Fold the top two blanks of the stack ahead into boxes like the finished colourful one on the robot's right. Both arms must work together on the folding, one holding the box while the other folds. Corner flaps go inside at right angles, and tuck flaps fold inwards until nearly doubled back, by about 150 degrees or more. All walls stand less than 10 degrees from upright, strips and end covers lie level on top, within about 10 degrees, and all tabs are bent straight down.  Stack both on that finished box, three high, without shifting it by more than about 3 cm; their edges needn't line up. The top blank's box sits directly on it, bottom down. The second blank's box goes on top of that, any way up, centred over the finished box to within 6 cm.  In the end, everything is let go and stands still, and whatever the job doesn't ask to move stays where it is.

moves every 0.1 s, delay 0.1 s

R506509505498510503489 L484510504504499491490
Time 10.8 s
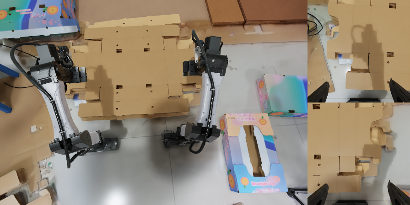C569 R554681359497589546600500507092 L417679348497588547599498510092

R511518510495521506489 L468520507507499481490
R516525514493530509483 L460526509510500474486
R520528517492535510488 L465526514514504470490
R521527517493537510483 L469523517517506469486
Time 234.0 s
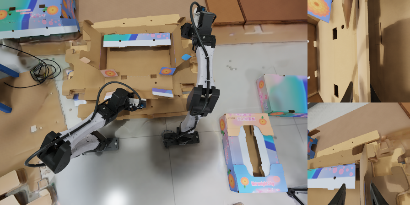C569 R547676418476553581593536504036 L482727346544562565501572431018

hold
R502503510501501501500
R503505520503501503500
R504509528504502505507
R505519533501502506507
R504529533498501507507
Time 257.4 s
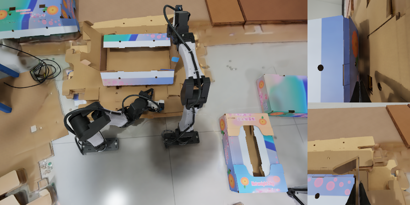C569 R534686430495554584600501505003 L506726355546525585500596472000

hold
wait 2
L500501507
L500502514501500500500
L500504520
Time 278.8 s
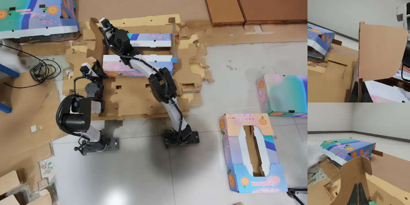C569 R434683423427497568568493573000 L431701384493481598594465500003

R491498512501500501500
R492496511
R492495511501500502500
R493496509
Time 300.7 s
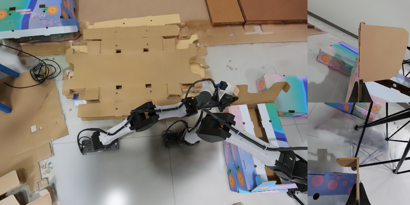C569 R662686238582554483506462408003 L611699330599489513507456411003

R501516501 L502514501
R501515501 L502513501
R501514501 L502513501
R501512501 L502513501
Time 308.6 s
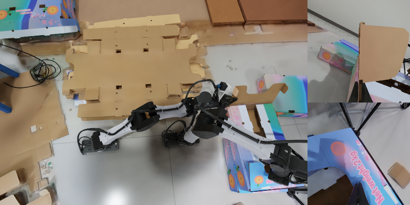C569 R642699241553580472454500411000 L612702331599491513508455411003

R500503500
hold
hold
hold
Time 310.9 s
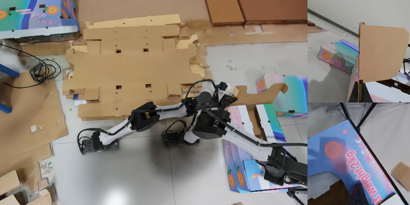C569 R642707240553580472454500411000 L612702331599491513508455411003

hold
hold
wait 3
R500493500
R500487500
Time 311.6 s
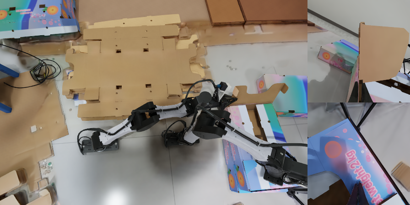C569 R642707240552581473454500411000 L612702331599491513508455411003

R500480500 L500499501500501500516
R503473498 L500499501500501500516
R505476497498500497500 L486499499500500499511
R504484498498500497500 L472496500501498497500
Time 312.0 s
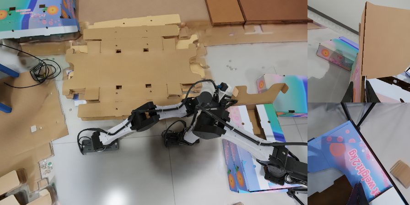C569 R642704241552581473454500411000 L612704330599494510507455411017

R503491499 L462496501
R502492499 L458483502501498496500
R500472508 L448464520501497494500
R497453517 L440454536501497495500
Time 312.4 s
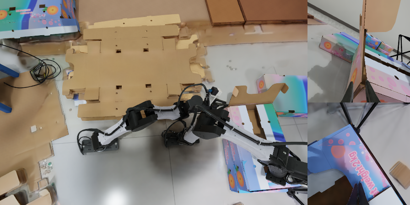C569 R641703241551581473454500411000 L601710327599496509507454411017

R500441530498496495514 L433449548502495497500
R501442539497493492506 L430449549503493499500
R499454550497488490505 L429456542504490505500
R498461556497484487500 L429463537506488511500
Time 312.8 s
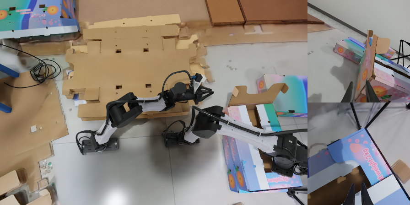C569 R641690251554581477459501409006 L579699342599499516514454412017

R497468561497482486509 L429466535509484514506
R496478564498480488507 L429466537512481515506
R497485566498478489510 L430468539514479517506
R498487565498478490507 L429472542514477518500
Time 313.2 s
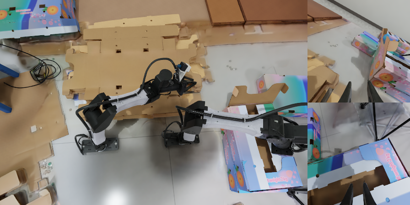C569 R641680271569571485478502403015 L555692351594520528534460415023

R497488565497478490508 L427474544515476519505
R496488565496479490505 L426473545515476519500
R493492564492484493506 L423470542514476516500
R491496561489489494500 L421466540513477512500
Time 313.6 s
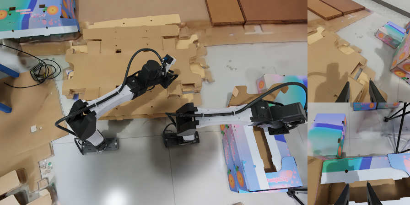C569 R642676294578562503503501400025 L531691361578541547559477422028

R491500556484497495500 L417468530509479504500
R491502550481503496500 L415475522506480499500
R493503547479507496500 L414491508499483493500
R496504544478510496500 L416505500494486488500
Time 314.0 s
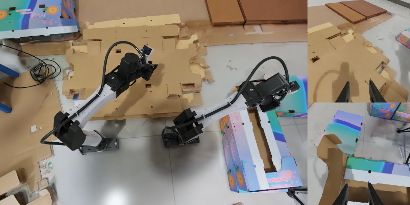C569 R638677319580560505518485403028 L504683369564542565575484436028

R497499543479510494500 L420511494490489483500
R498492543480510491500 L425510490489491480500
R512496533484510490500 L428507488489493478500
R525503523487509490500 L430507486489494477500
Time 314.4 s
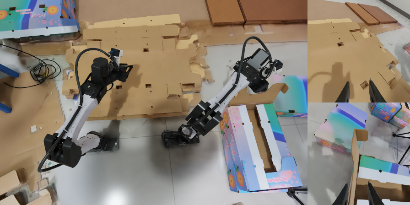C569 R635682338580559490517462409028 L473688368558539571581467452028

R521501508492508492500 L432509485489495477500
R512494500495505494500 L434509484489497477500
R505486496499503495500 L434508484490497477500
R504485497500502495500 L434507485491498477500
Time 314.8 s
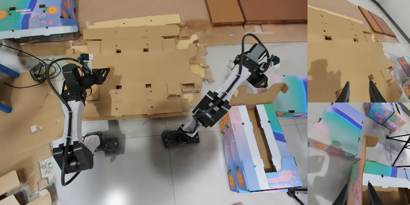C569 R641686343581555480511453413028 L446691364556536575577443470028

R503487498500502496500 L433508487492498478500
R502487499500502496500 L430500491497498481500
R502490499 L427493495503498486500
R501496499 L423494499507497491500
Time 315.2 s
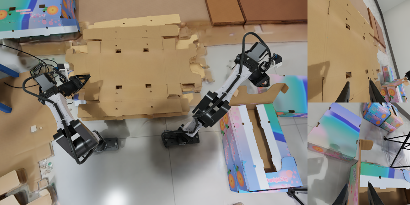C569 R641683342583552479508453412028 L422699357559535573554416497028

L418499503510497498500
L415505504510498502500
L414513506511496509500
L414521507511494515500
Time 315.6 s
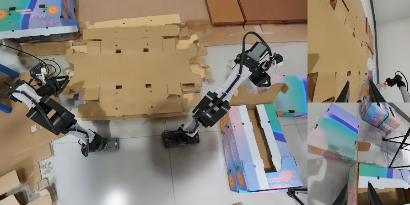C569 R642682342583551479506453412028 L396699356560527576535407505028

R500502501 L418523506507493514500
R500502501 L419525505503493511500
R500502500 L446521503501496507500
L473515500500499504500
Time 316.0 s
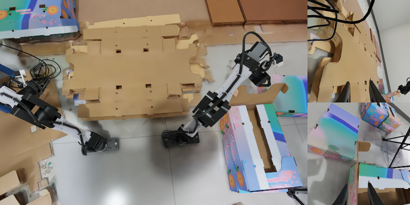C569 R642682342583551479506453412028 L369706358550527583545411502028

L491507500499501503500
L493504501500501504500
L494506500500500503500
L494507500
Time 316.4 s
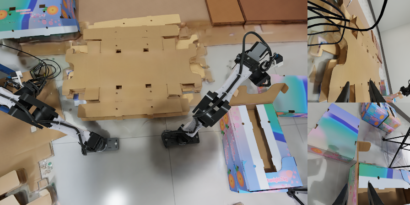C569 R642683342583551479506452412028 L366707358549527583546411502028

L495507500
L496506500
L497503499
L498500499
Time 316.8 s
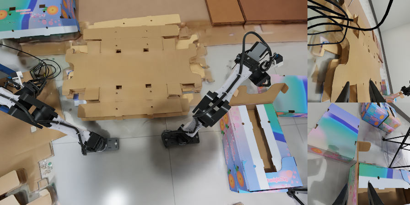C569 R642683342583551479506452412028 L366708358549528583546411503028

hold
hold
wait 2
R509506499
R519511498
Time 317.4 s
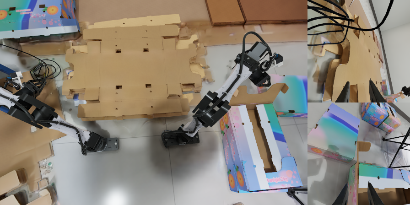C569 R642682342583551479507453412028 L365709358549528583547412503028

R526516497
R529523494498499502500
R528525496498498503495
R527524496498498503495
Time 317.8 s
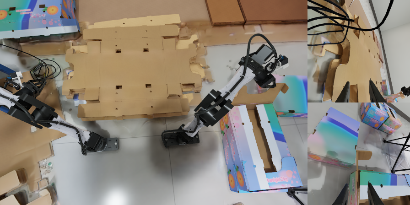C569 R650685342585549480505455411027 L365709358548528583547412503028

R518518498498498503500
R509514499498498503500
R503509501498498502500
R502507500
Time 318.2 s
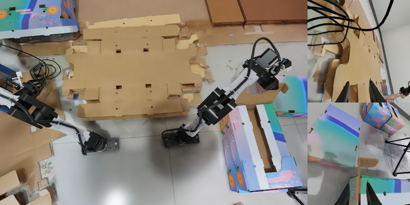C569 R655689341584551480507454411024 L365709358548528583547412503028

R502507500
R501506499
R501505499500500501476
R501504499500500500476
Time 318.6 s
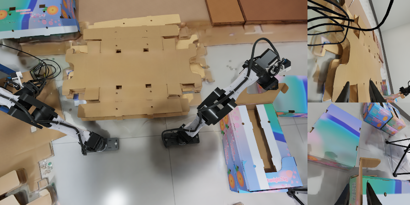C569 R655689341584551481508453412015 L365709358548528583547412503028

R501502500500500500494
hold
hold
hold
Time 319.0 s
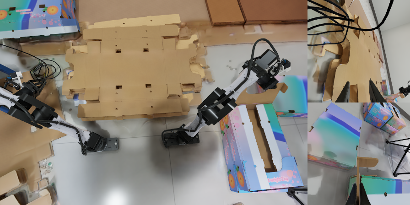C569 R655690341584551481508453412003 L365709358548528583547412503028

R501498494508500501498
R501496489516500501498
R501494485523499502498
R499492484527499502498
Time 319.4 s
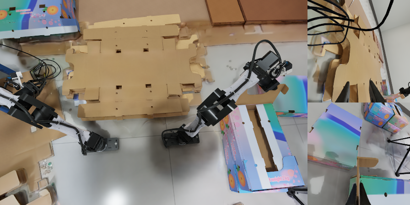C569 R656690339583553484508459409003 L365709358548528583547412503028

R499496486528499503498
R498498487528498503498
R498500488528498503498
R498501488528498503498
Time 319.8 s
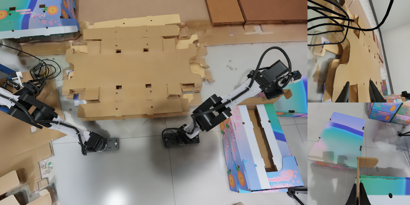C569 R657688332582557498508485401003 L365709358548528583547412503028

R497503489528497503498
R497504490528497503498
R497505491528497504498
R496506492528497504498
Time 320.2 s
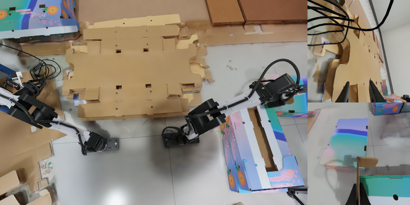C569 R658688325582556514508513401003 L365709358548528583547412503028

R496507493528496504498
R496508494528496504498
R496506500520496504498
R495506502518496503498
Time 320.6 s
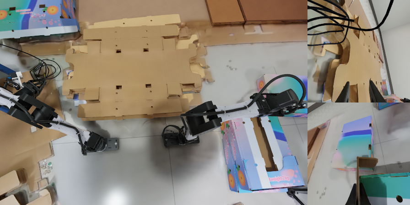C569 R659689320581552528506540408003 L365709358548528583547412503028

R495506502517496503498
R495507500517496503498
R494504501511496502498
R494503502510496502498
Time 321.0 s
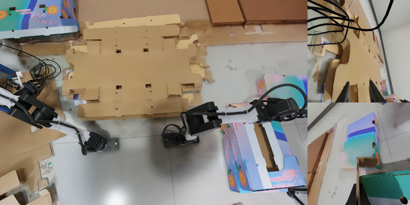C569 R659692318580548537506555417003 L365708358548528583547412503028

R494503501510497501498
R495503499512498501498
R495503499513498502498
R495501500510498502498
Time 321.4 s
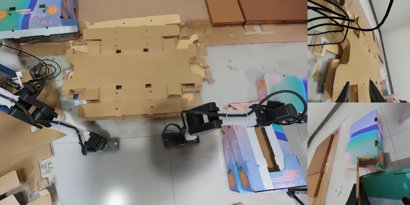C569 R659693316579544543507564423003 L365708358548528583547412503028

R495499502506498501498
R495498504503498501498
R495499504
R495498504
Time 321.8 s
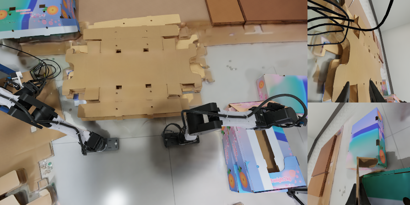C569 R659694316578542546506568427003 L365708358548528583547412503028

R495498504
R495498504
R496498503
R496498503
R497498502
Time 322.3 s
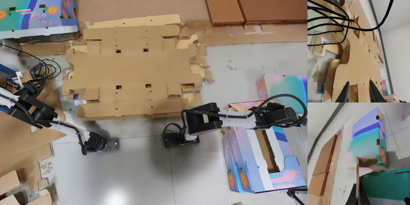C569 R659694316578542547507568427003 L365708358548528583547412503028

R497499501
R499500500
hold
hold
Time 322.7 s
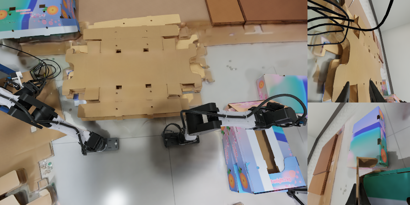C569 R658693316578542547507568427003 L365708358548528583547412503028

hold
R500504495509500501498
R501509491516500501498
R501513491522499502498
R501513491524499503498
R502509495518499503498
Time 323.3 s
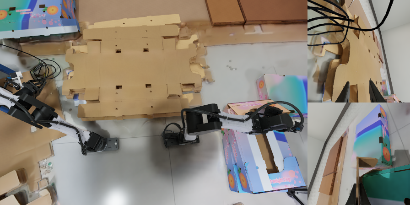C569 R658696314578534553507579439003 L365708358548528583547412503028

R503506499511498504498
R503502501505499502498
R504500501
R505501500502499500515
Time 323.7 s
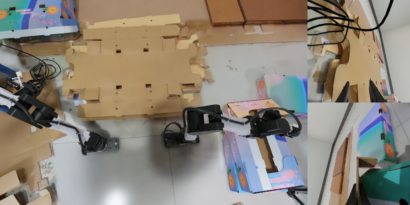C569 R657698313577530557505585448003 L365708358548528583547412503028

R505501500501499500515
R505500500500499499510
R504497498
R504495498499501497500
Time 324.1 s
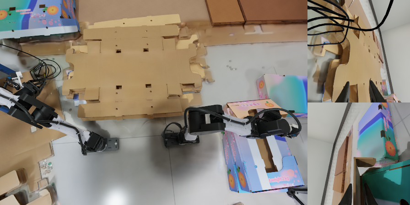C569 R657699313575530558503587450016 L365708358548528583547412503028

R503496498499501497500
R491493490
R478491481
R467487477
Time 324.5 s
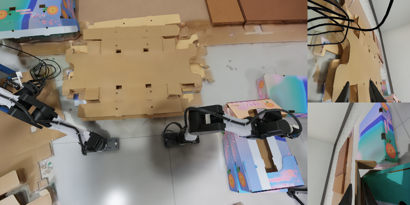C569 R657698311577530557503587450016 L365708358548528583547412503028

R460482479498498497500
R465476491494495498500
R471471502491494498500
R481472511483491496500
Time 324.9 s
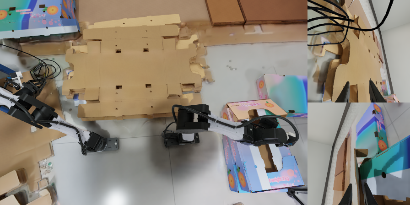C569 R647695304576534556498586449016 L365708358548528583547412503028

R486473512476490492500
R489483513471489492495
R490491513469489493495
R492494511468489493495
